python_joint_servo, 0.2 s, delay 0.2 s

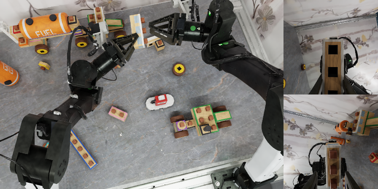R joints 5 116 77 31 -62 68, 498 -106 230, 37 93 -7, 20 -16 -97, 47. L joints -26 134 80 72 40 -94, 485 -45 213, 38 -90 23, -21 15 96, 31. Camera 162 7 759, 26 -6 -96, -22 -98 0
right.servo_j([0.094, 2.029, 1.340, 0.537, -1.091, 1.184])
right.gripper.move(0.047)
left.servo_j([-0.458, 2.342, 1.388, 1.263, 0.701, -1.642])
left.gripper.move(0.031)

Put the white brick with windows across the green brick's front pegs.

right.servo_j([0.101, 2.055, 1.356, 0.565, -1.084, 1.191])
left.gripper.move(0.000)
